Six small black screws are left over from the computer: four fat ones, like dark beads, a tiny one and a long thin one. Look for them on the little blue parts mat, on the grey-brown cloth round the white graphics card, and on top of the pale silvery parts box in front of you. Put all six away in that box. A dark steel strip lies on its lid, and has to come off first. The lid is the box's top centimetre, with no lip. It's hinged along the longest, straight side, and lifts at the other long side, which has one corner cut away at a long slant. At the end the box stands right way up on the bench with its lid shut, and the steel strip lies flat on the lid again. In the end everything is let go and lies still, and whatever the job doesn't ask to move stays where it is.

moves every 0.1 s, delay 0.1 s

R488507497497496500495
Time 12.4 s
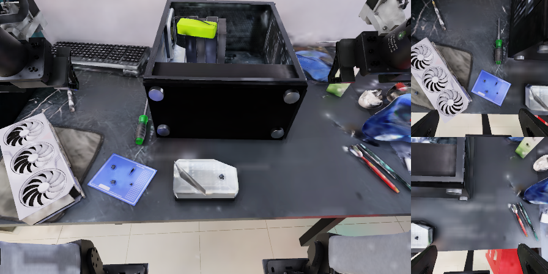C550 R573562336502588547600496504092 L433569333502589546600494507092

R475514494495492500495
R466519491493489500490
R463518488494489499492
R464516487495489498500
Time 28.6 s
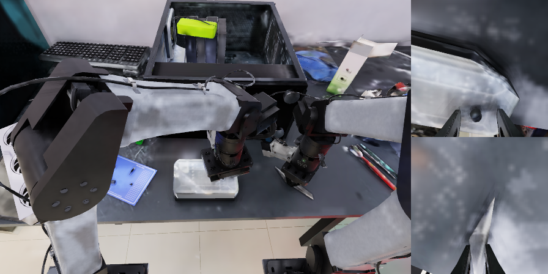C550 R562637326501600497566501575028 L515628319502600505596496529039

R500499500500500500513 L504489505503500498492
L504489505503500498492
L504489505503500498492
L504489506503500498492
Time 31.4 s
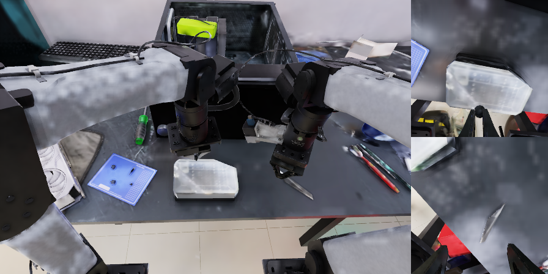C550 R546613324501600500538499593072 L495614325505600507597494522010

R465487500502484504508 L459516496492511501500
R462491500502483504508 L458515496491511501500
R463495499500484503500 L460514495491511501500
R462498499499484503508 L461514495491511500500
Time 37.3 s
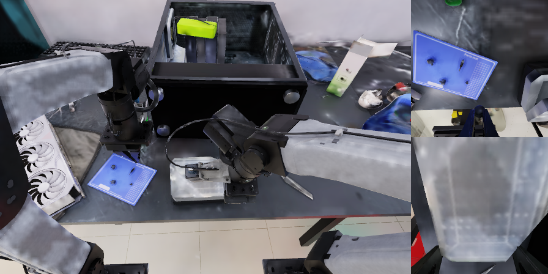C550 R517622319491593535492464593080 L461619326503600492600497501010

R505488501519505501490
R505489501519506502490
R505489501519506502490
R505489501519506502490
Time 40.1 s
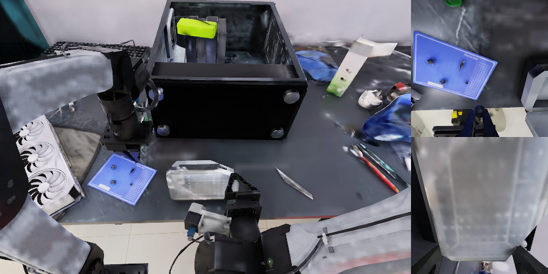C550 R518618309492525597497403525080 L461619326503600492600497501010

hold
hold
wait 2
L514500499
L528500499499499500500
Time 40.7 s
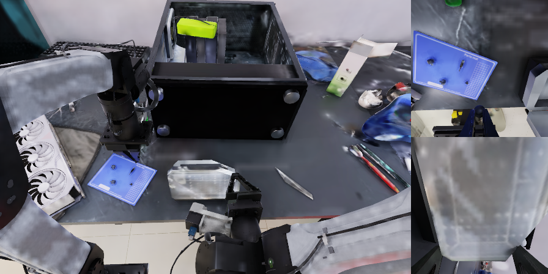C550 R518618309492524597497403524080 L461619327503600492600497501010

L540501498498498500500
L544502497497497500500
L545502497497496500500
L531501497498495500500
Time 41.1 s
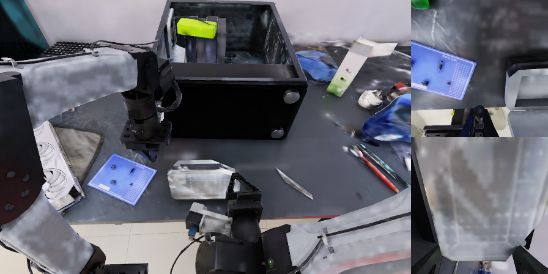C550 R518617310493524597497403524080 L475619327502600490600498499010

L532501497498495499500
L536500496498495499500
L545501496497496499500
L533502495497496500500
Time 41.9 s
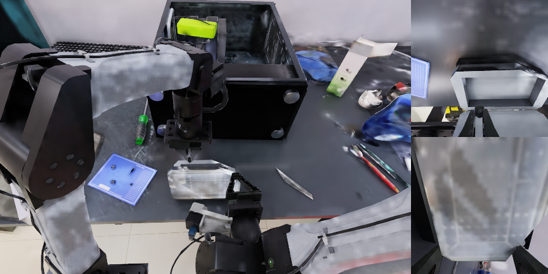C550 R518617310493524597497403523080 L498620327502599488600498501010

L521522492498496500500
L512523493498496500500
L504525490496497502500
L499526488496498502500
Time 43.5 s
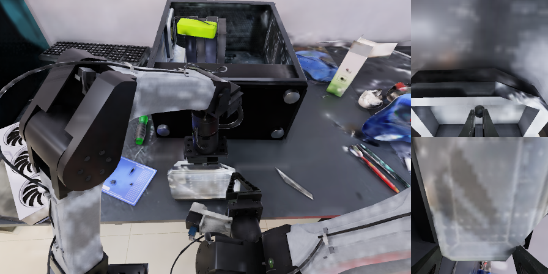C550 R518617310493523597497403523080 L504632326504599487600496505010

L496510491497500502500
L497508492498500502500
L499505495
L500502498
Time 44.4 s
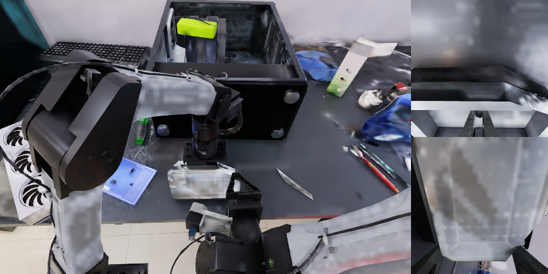C550 R518617310493523597497403523080 L503635323502599485600498505015

L500500500500500500509
hold
hold
hold
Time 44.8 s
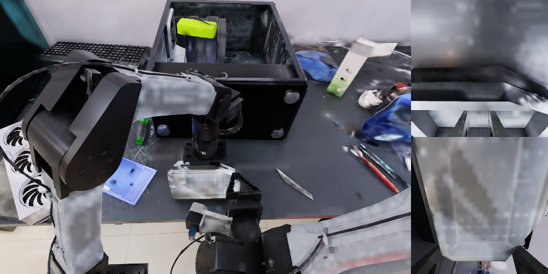C550 R518617310493524597497403523080 L503635323502599485600498505024

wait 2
L502483507503499498500
L505467515505498495500
L505455517506498495500
L507447518507499494500
L494453514507499495505
L484460511507499495505
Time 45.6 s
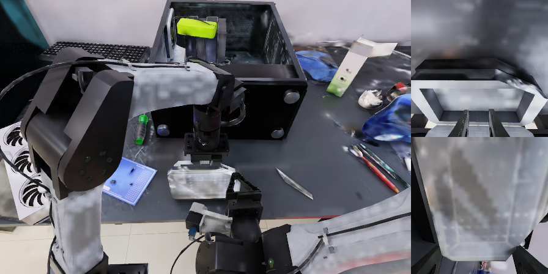C550 R518617310493524597497403523080 L504626324502599485600498505026

L469471509507499497511
L461481505507499498509
L454490501506500500500
L452494502506501501508
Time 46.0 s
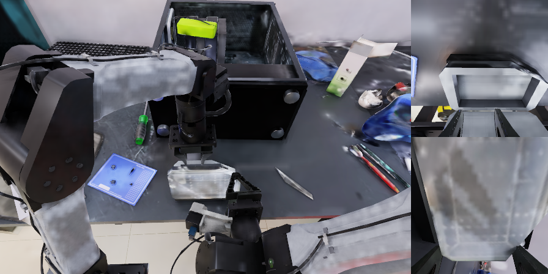C550 R518617310493524597497403523080 L493621324505599487600496509037

L451494504506501501508
L451494505507501501500
L466493505506502501500
L466494506506502501500
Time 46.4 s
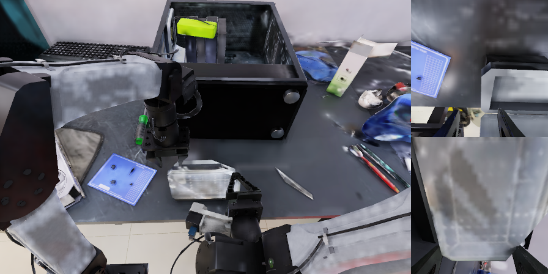C550 R518617310493524597497403523080 L480622324504599490599497511044

L462496508506501501500
L453497508506500501500
L451497510507500502500
L451497511507500502500
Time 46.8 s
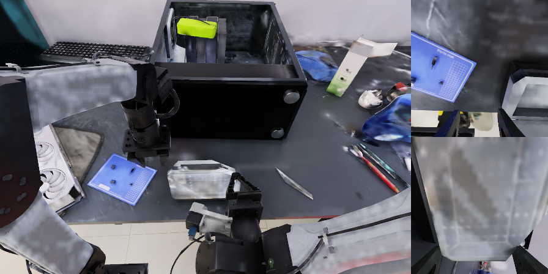C550 R518617310493524597497403523080 L468624326505600492599496514044

L452497511507500502500
L453497512507500502500
L453496512508501503500
L454495512508501503500
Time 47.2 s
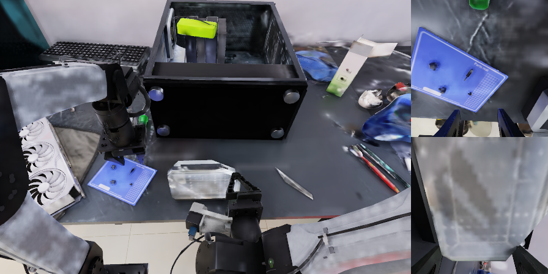C550 R518617310493524597497403523080 L454626330505600497598495519044

L467493507506502503500
L471496506505502503500
L474499506505501502500
L472501506505500502500
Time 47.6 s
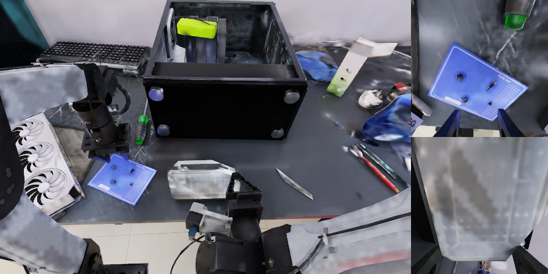C550 R518617310493524597497403523080 L445627332505600501598495520044

L479500503503501502500
L487503501502502502500
L491507501
L492508500
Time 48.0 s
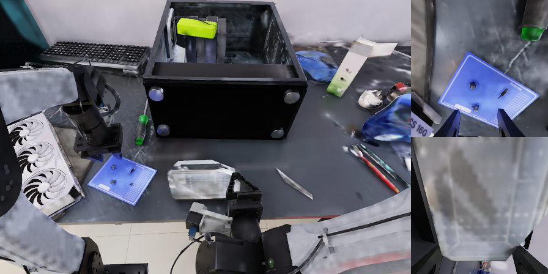C550 R518617310493524597497403523080 L442629333505600504598495519044

L492508499
L492508499
L492507499
L492507499
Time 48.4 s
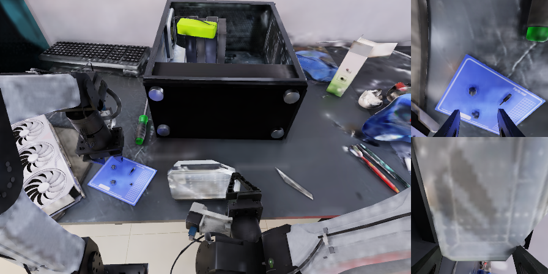C550 R518617310493524597497403523080 L442633333505600504598495519044

L492505500
L492502500
L492500500
L492499500
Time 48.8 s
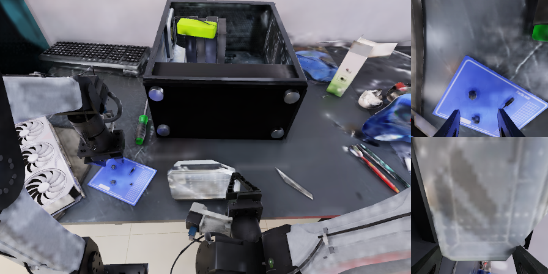C550 R518617310493524597497403523080 L442634333505600504598495519044

L492499500
L492499500
L494499500
L496499500
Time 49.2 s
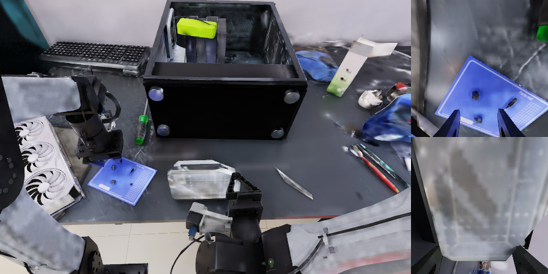C550 R518617310493524597497403523080 L440634333504600504598495519044

L498499500
hold
hold
hold
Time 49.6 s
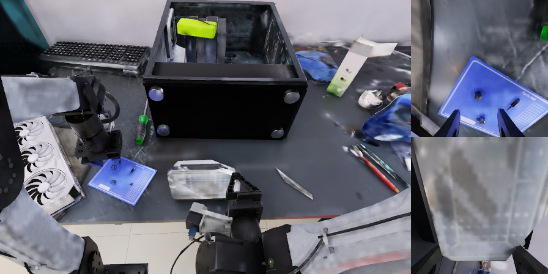C550 R518617310493524597497403523080 L440634333503600504598496519044

L499504502
L499509503
L499511501
L500512499
L500512499
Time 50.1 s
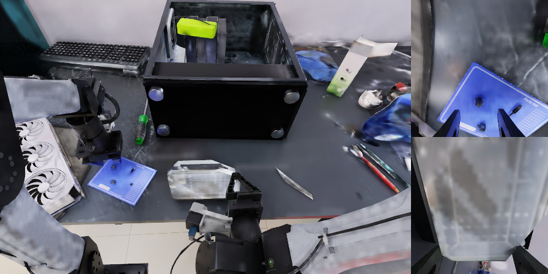C550 R518617310493524597497403523080 L439637334503600505598496519044

L500511499
L500511498
L500511498
L501510498
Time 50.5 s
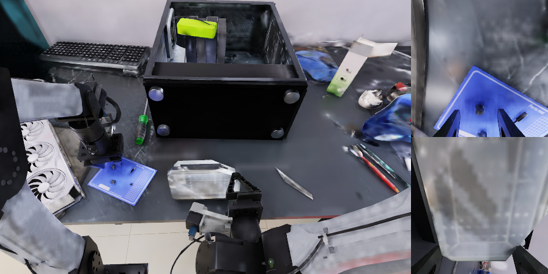C550 R518617310493524597497403523080 L439639334503600506598496519044

L501507498
L501505498
L501503499
L501503499
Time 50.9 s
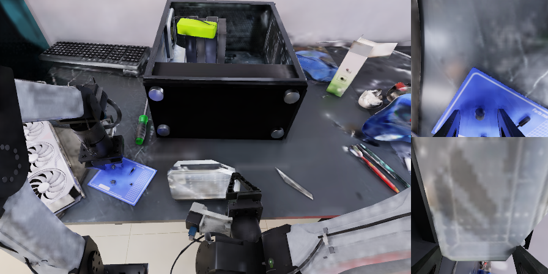C550 R518617310493524597497403523080 L439640334503600505598496519044

L501503499
L501503499
L501502499
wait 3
L500502500500499500495
L500503500500499500495
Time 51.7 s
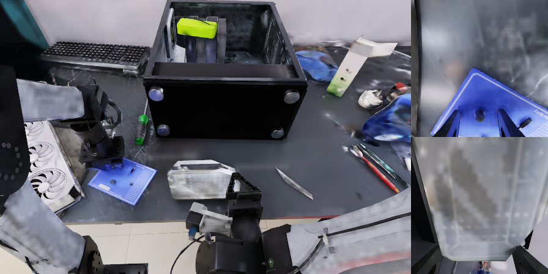C550 R518617310493524597497403523080 L439641334503600504598497519042

L501502500500500500492
L501502499500500499492
L501502499500500499492
L501503499499500499492
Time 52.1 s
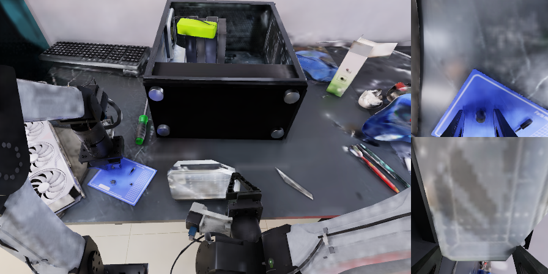C550 R518617310493524597497403523080 L439641334502600505598497519032

L501502498499500499492
L502502498499499499492
L502502498499499499492
L502502498499500499492
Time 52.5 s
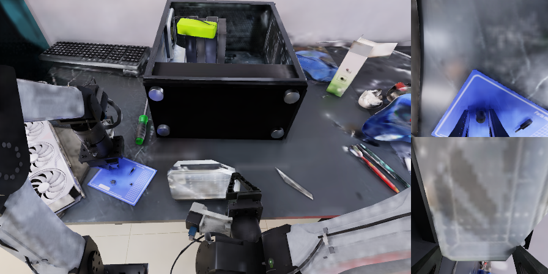C550 R518617310493524597497403523080 L439641334502600505598497519020

L501502498499500499492
L501502499500500499492
L501502499500500500494
L501502498499500500495
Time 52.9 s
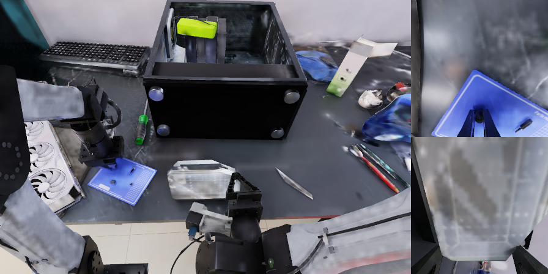C550 R518617310493524597497403523080 L439641334502600505598497519010

L501502498499500500495
L501502498499500499495
L501502498499500499495
L501502498499500499506
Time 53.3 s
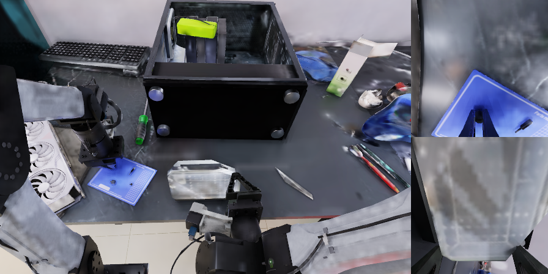C550 R518617310493524597497403523080 L439641334502600505598497519009

L501502498
L502486506503500500500
L503470514507501501500
L504457515507501501500
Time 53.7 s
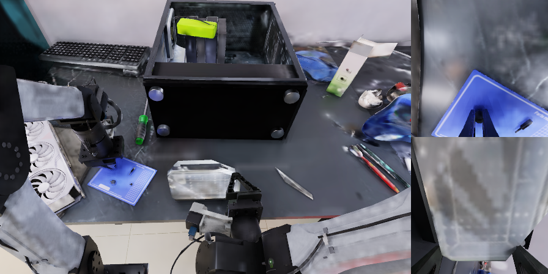C550 R518617310493524597497403523080 L439641333503600503598497519010

L503443518509501501500
L515444516510502500500
L527452509508503500500
L537465502505503499500
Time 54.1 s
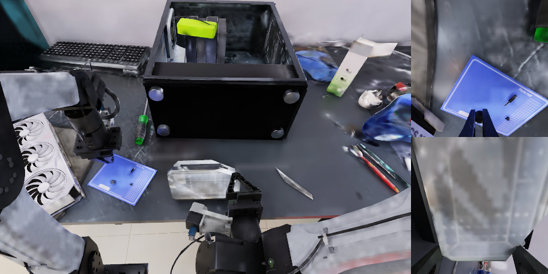C550 R518617310493524597497403523080 L443630332503600501599497517010

L541472500504502499500
L541475500504502499500
L542475500504501499500
L543474500504501498500
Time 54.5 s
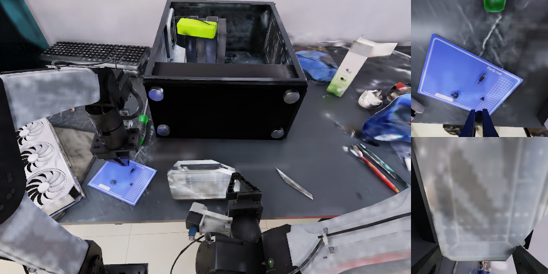C550 R518617310493524597497403523080 L455627327502600495599498511010

L543475500504500498500
L545477501503500498500
L546479500502500498500
L545482501501500497500
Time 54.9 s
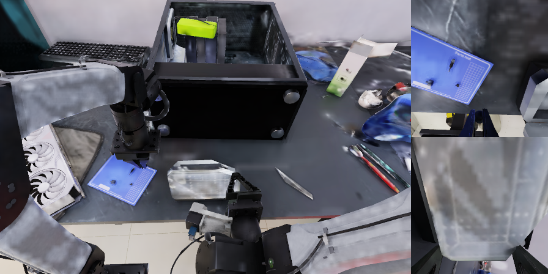C550 R518617310493524597497403523080 L468624324501600492600500506010

L547485502500499497500
L549486505499499497500
L549487506499499497500
L549489508500499496500
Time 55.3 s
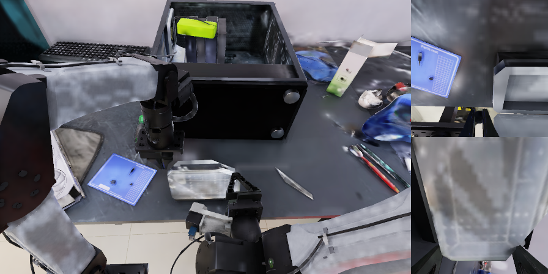C550 R518617310493524597497403523080 L482623323499599486600501504010

L550490509500499496500
L541490508501499496500
L529500505501499496500
L519507503502499496500
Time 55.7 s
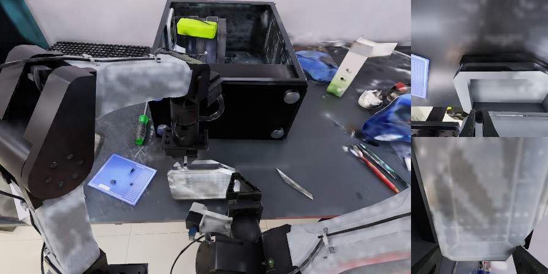C550 R518617310493524597497403523080 L492625324499599483600501503010

L514509503502499497500
L510511498
L507512496
L506510496
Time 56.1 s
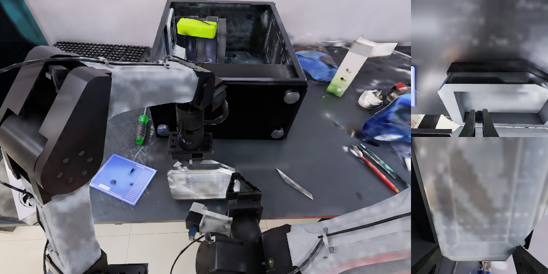C550 R518617310493524597497403523080 L495630325501599485600500504010

L506506497
L506504497
L506503498
L506504498
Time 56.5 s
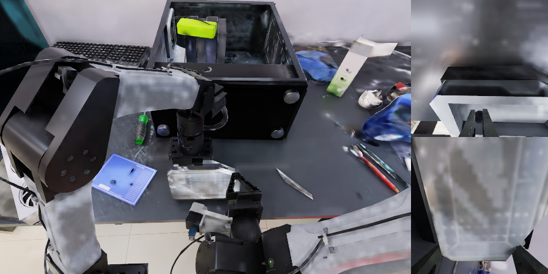C550 R518617310493524597497403523080 L494633324501599485600500505010

L506504498
L506503498
L506501498
L506499499
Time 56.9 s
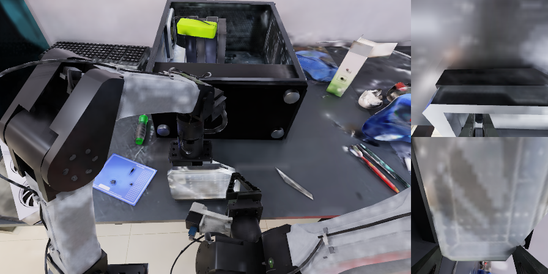C550 R518617310493524597497403523080 L494635323501599484600500505010

L506497500
L506497501
L506497501
L506496501
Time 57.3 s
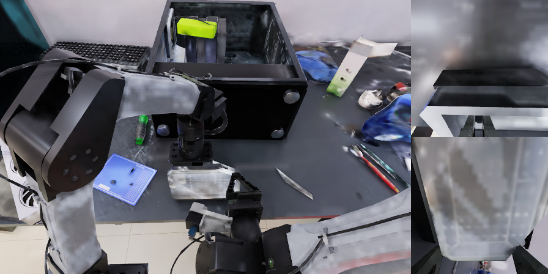C550 R518617310493524597497403523080 L495636323501599484600500504010

L504496501
L503497502
L503497502
L503497502
L502497502
L502497502
L502497502
L502497502
L502497502
L501497502
L501498502
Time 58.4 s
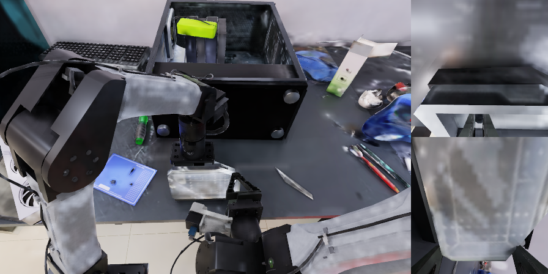C550 R518617310493524597497403523080 L496635323501599484600499504010

L501498501
L500498501
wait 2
L500499500500500500515
L500499500500500500515
L500499500500500500509
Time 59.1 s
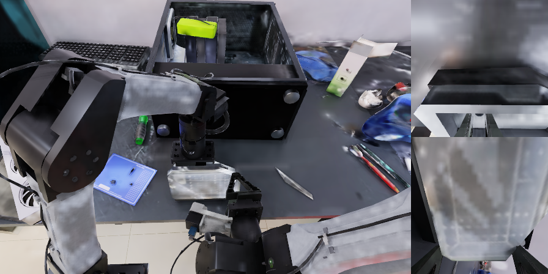C550 R518617310493524597497403523080 L496635323502599485600499504023

hold
hold
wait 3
L502483508503499497500
L504466516506498495500
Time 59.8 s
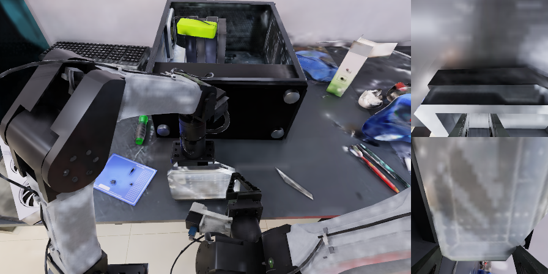C550 R518617310493524597497403523080 L496634324502599485600498504024

L503456515506499495500
L500455510505499497500
L483470503503501500506
L470483501502503501506
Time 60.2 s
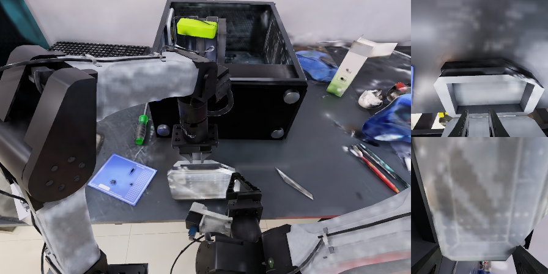C550 R518617310493524597497403523080 L498620327507599491600493504027

L457496499502506502511
L450505495501508504509
L446513492501510505505
L459513495501509505500
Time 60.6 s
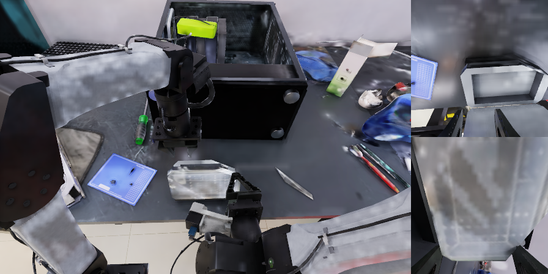C550 R518617310493524597497403523080 L486617327508599494600492500038

L458513496501512505500
L455514498502515505500
L447516497502517505500
L460513496501514505500
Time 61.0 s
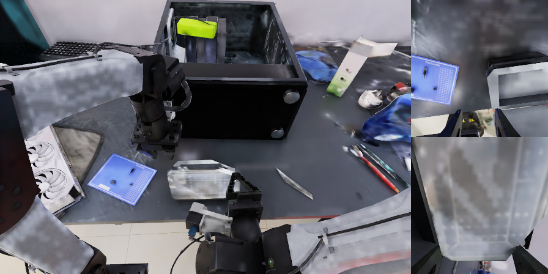C550 R518617310493524597497403523080 L474619327508600498599492490038

L461514496501516505500
L458517498502519504500
L455517497501518504500
L456517498500520504500
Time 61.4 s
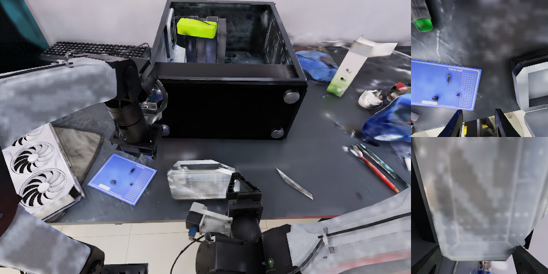C550 R518617310493524597497403523080 L463621328508600503597493477038

L460517499500520503500
L469515496499516503500
L482517499498512502500
L491518505497508502500
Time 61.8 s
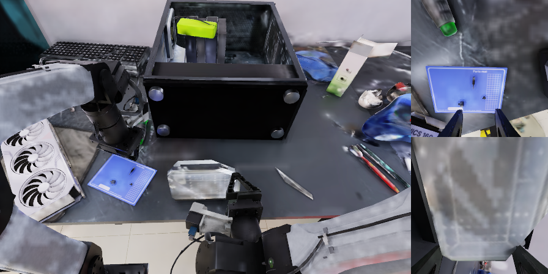C550 R518617310493524597497403523080 L454623331507600506593496463038

L492518503496505502500
L493523499495503502500
L493522498496501502500
L493523494495500502500
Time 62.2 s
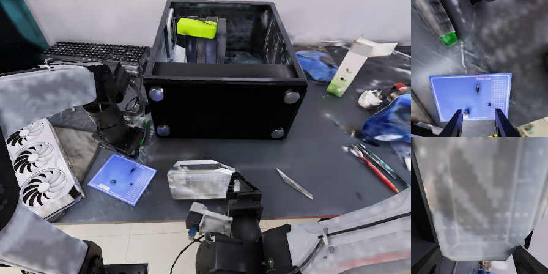C550 R518617310493524597497403523080 L454625334507599508591497459038

L492526489493500502500
L492526488493500502500
L492526488493500502500
L492526488493500502500
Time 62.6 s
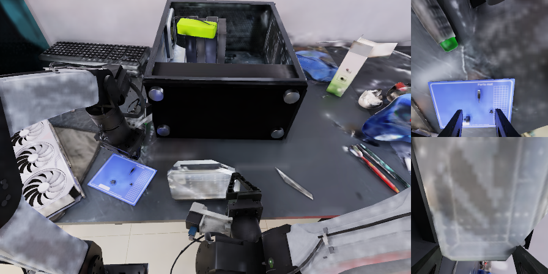C550 R518617310493524597497403523080 L454628335507599508591497459038

L492524488493500502500
L492521488494500502500
L492518488494500502500
L492517488494500502500
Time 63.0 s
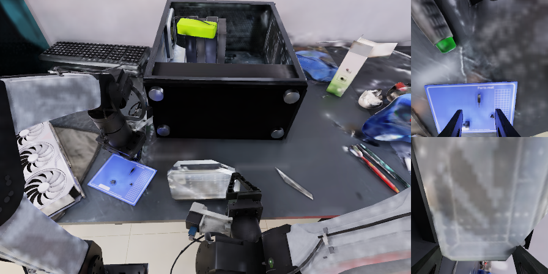C550 R518617310493524597497403523080 L454630335507599507591497459038

L492516488494500502500
L492516488494500502500
L494513490495500502500
L496508495497500501500
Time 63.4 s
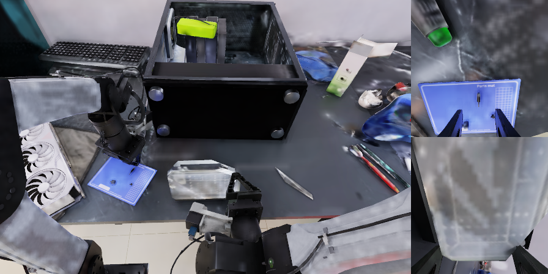C550 R518617310493524597497403523080 L453633332507600503591495459038

L498503498
L498501499
L499501500
hold
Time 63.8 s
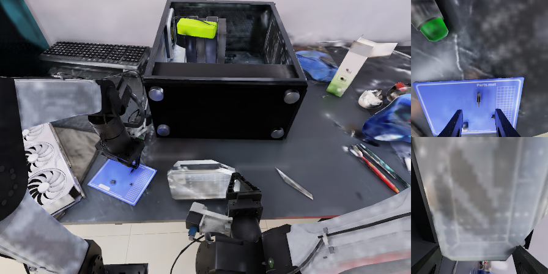C550 R518617310493524597497403523080 L452634331506600502591495459038

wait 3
L500506500
L500510499
L500511498
L500510498
L500509500
